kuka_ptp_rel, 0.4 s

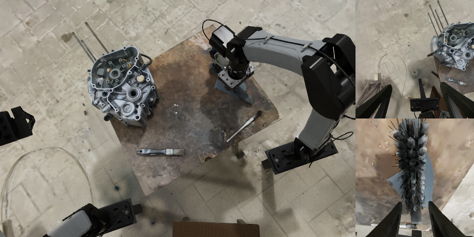R joints 22 105 66 -53 0 1, 289 -221 32, -2 -1 -100, 37 -93 0, 52. L joints 12 78 97 -84 6 12, 277 382 299, 43 -1 -90, -2 -100 0, 92. Camera -3 -3 843, 28 1 -96, -31 -94 -10

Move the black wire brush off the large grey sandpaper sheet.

R: PTP_REL {A1 -0.01, A2 0.97, A3 -1.24, A4 2.19, A5 0.00, A6 -0.01}
R: GRIP(50.4)
